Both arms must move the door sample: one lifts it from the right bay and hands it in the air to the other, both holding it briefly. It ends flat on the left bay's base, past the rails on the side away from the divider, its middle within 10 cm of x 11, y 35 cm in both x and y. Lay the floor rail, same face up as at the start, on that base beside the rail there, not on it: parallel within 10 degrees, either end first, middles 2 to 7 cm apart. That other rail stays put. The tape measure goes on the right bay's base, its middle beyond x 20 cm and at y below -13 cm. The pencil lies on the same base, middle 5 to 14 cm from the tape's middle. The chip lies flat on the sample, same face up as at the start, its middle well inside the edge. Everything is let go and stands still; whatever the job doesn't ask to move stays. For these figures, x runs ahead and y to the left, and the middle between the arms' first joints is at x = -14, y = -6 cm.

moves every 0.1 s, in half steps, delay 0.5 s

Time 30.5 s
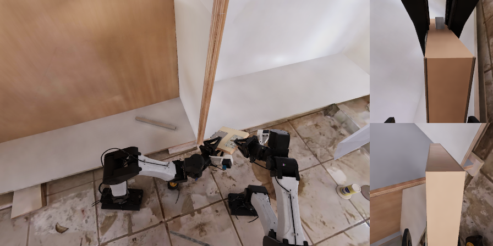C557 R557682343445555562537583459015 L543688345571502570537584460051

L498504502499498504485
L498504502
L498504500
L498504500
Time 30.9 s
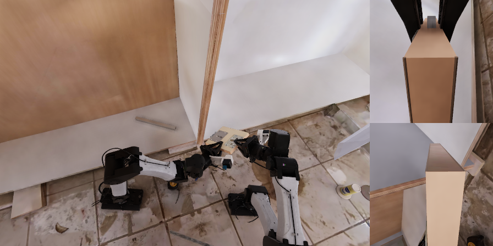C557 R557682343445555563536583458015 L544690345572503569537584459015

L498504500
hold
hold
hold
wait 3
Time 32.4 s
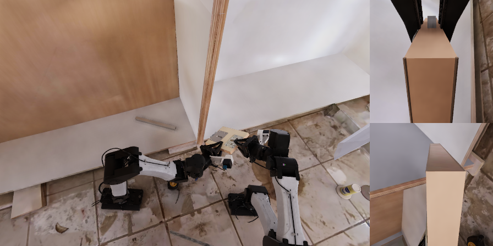C557 R557682343445555562536583458015 L544690345572503570536583458015

R500500500495504503500 L504470499501502482490
R500500500495504503500 L504470499501502482490
R507494493495504503505 L504470499501502482490
R514486486498504502505 L504470499501502482490
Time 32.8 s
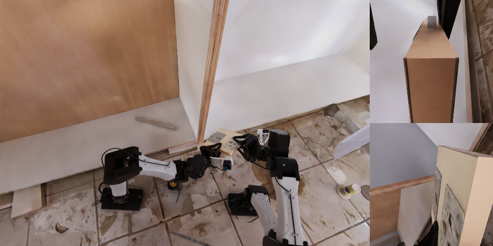C557 R557682343445555563539583461055 L543694346570510570529587459015

R522480475494502499500 L485482479494504489490
R523482467492498499500 L466494460486506496490
R519486460488494496500 L447510441479508503490
R506502462486492500500 L456494448482506501490
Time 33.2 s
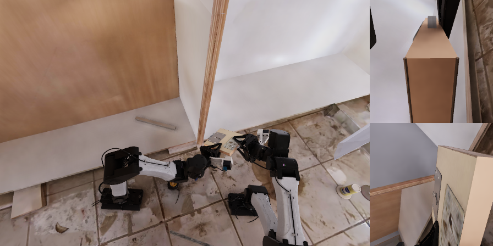C557 R557682343445555563538583460056 L543694346570510570529587459015

R500508464484490499500 L454480448482506499490
R500510464482490499500 L445480451484504501490
R505504468484492499500 L428490446483504507490
R500506474486494500500 L444494457487502506490
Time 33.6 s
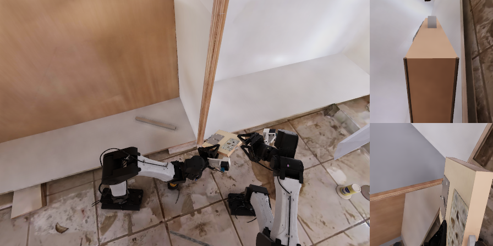C557 R562676342449554567537584460060 L540697344571513569528585456015

R494512477488494502500 L438492472489498506490
R489512478489494504500 L426492484491496509490
R491510482491494505500 L407492485492494513490
R492508485491496505500 L401482496494492513490
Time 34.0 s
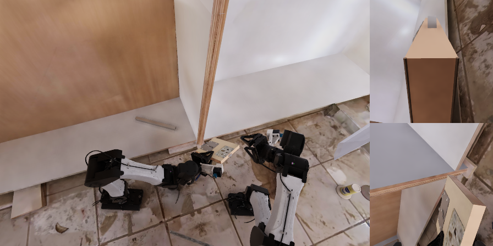C557 R564675339450558564540581458060 L532696335574520564523582448015

R492506487491496505500 L403482511496488512490
R493506491493498505500 L401490523497486516490
R497504495495498503500 L426504520499488516490
R498504498 L426506533501484516490
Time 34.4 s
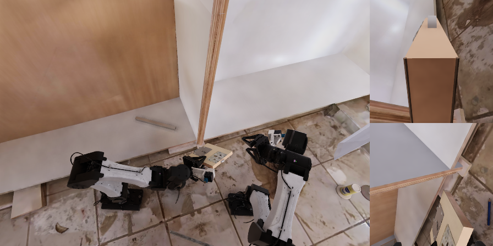C557 R565675337450560563542580456060 L523696330575527561518580443015

L423504540501484516490
L411498549503482517490
L429492537504486513490
L434494534504486513490
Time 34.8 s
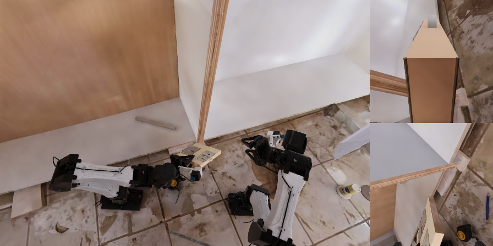C557 R564675336448561560542579455060 L510691330573530561516579442015

L431502536501486516490
L418502546501482518490
L433498536502486514490
L434498532502486514490
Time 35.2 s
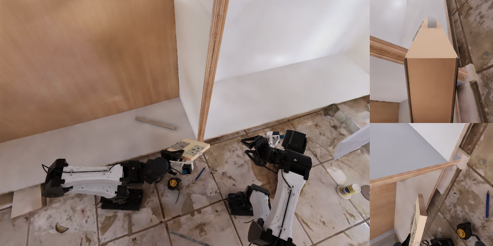C557 R564675335448561559541579455060 L498691336566534567517580443015

L434498532502486514490
L420496542501482516490
L436492530502486512490
L437492526502486512490
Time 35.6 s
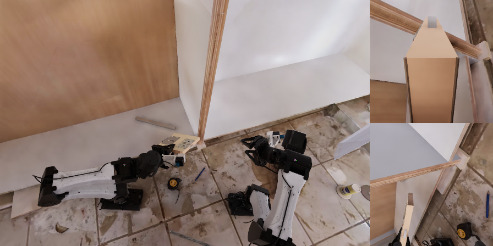C557 R564675335448561559541579455060 L488690343558537573518582445015

L435492526502486512490
L422488532502480512490
L435486526502484511490
L438488520500486512490
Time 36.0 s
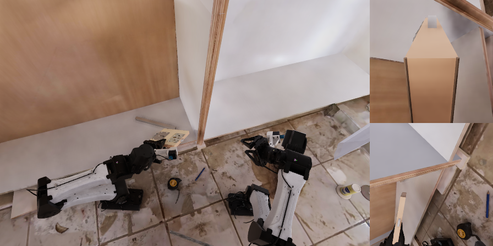C557 R564675335448561559541579455060 L477691349548540578518583447015

L434486520500486512490
L419482525500480514490
L436476518502484511490
L439474513502486511490
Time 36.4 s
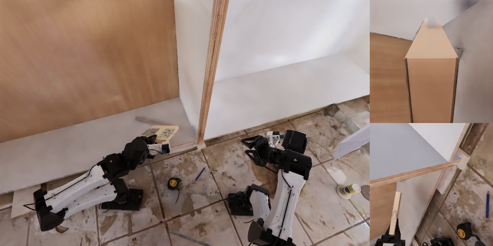C557 R564675336448561559541579455060 L466691355537543583519584449015

L435474512500486510490
L419474515500482512490
L435472512503484509490
L440474507500488510490
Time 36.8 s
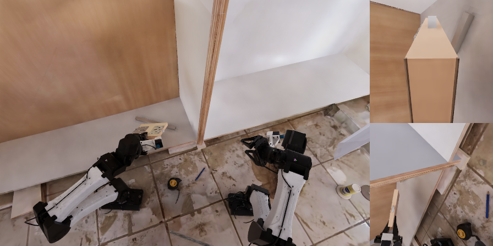C557 R564676336448561559541579455060 L454693359524547585519584449015

L439476504500488512490
L422476506498484512490
L439476504500488510490
L443480501496492512490
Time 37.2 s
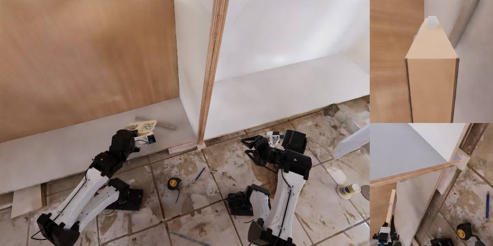C557 R564676336448561559541579455060 L442694362510550586520584449015

L441484501496492512490
L427486500494490513490
L443484501496492512490
L451496502492498509490
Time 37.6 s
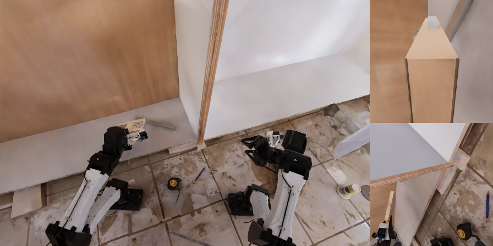C557 R564676336448561559541579455060 L430694364497553585521583449015

L453502505492500509490
L438512506491498509490
L456502507494500509490
L469512513497506508490
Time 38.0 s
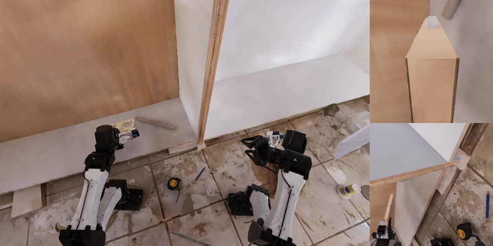C557 R564676336448561559541579455060 L418695363486556582522582448015

L479522519497508506490
L477528519497508504490
L477530517497504504490
L488524512500506502490
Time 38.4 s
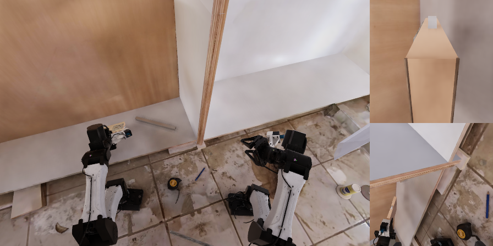C557 R564676336448561559541579455060 L407700363478562575523578442015

L496516514504506501490
L500512512506506501490
L502510511506506501490
L503508509506504501490
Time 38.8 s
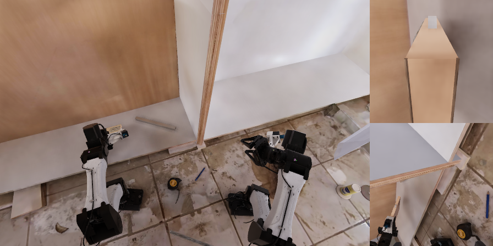C557 R564676336448561559541579455060 L402706364477566571522575438015

L501508508
L501512506
L502516502
L502514500
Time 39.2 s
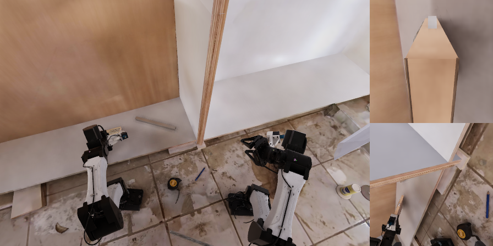C557 R564676336448561559541579455060 L400711365477567571521574437015

L502514498
L503512496494502497490
L505512495494502497490
L505512495492502497490
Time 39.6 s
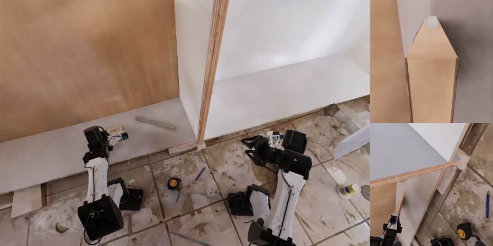C557 R564676336448561559541579455060 L400712366477564573520577439015

L505512493492502497490
L505512493492502497490
L505512493492502497490
L505510493494502497490
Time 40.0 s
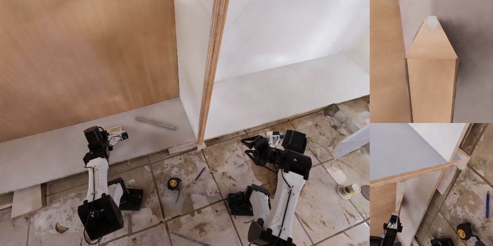C557 R564676336448561559541579455060 L400712367477563574519578440015

L505510493494502497490
L505510493494502497490
L505510493494502497490
L505510493494502499490
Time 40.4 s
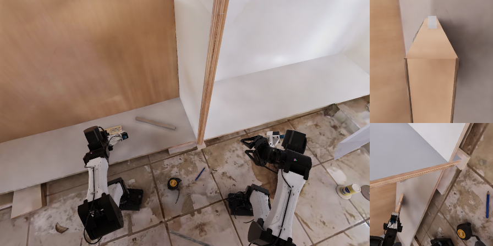C557 R564676336448561559541579455060 L400712367477563574519578440015

L505510493494502499490
L506516489494502499514
L506522485494502499505
L507528479496502499523
L503520484502498500515
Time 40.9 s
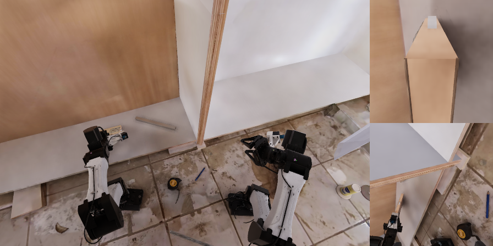C557 R564676336448561559541579455060 L400712367477563574520577440015

L501516484508498501521
L498512486510496502512
L501516480512496502506
L503518478512498502500
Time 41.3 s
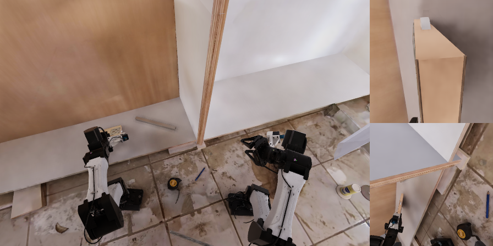C557 R564676336448561559541579455060 L401715365479567571519574436026

L506512475512498504500
L504506474512498504500
L503500480510498502500
L506510477
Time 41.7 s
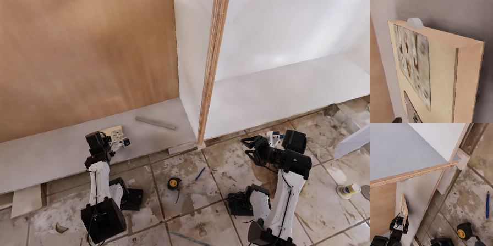C557 R564676336448561559541579455060 L402720360480569569520572434049

L508518477
L508518477
L505516479
L505516479
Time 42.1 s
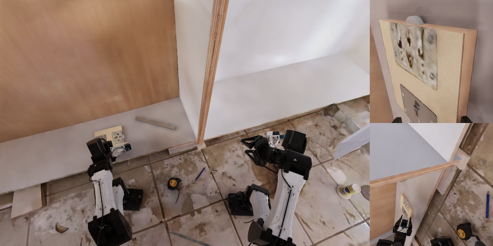C557 R564676336448561559541579455060 L403721356478565573518576438049

L505514479
L505514485
L502514490
L501514496
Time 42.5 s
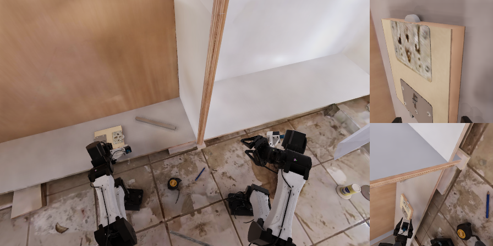C557 R564676336448561559541579455060 L404720353478564574517577438049

L498512498
L498510500
L498510500
L498506502
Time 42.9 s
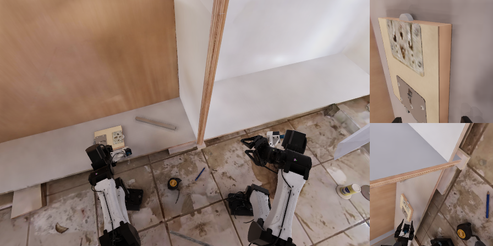C557 R564676336448561559541579455060 L405721350478564574517577438049

L495498503
L495494505
L495494505
L497496504
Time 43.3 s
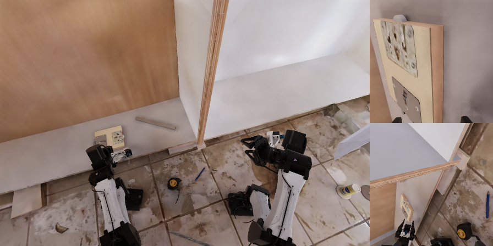C557 R564676336448561559541579455060 L405722349479566573518576437049

hold
hold
hold
hold
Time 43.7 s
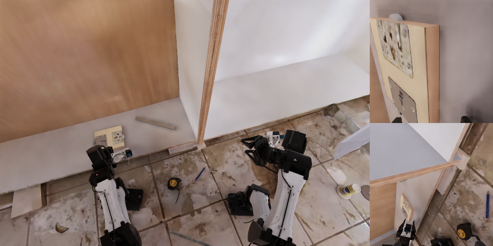C557 R564676336448561559541579455060 L405723349479565573519576438049

L501472496
L499442494500498500500
L489420492501488494500
L481414495502480488500
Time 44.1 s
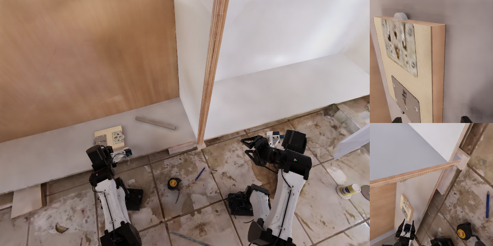C557 R564676336448561559541579455060 L405722349478564573519577439049

L469442491499468480500
L462466486498462473500
L462480484500460474500
L466484482502462476500
L476484486503470480500
L483486489502478486500
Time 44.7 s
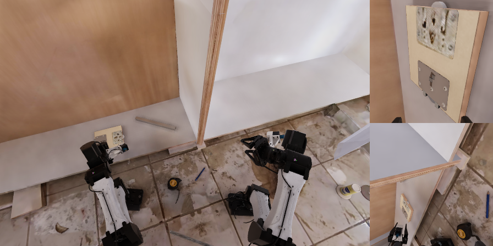C557 R564676336448561559541579455060 L402710349474562574524579443049

L485488490502480490506
L487490490500482490506
L482490487500480490500
L478488486500478490500
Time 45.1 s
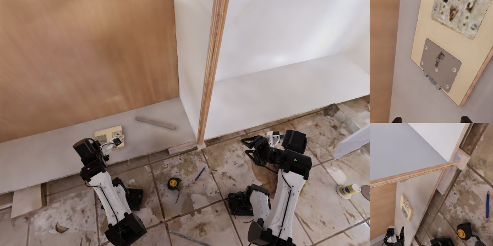C557 R564676336448561559541579455060 L396707347468565569544575451049

L480488487501478492500
L487490490501484494500
L491490492498490498500
L493490493498494500500
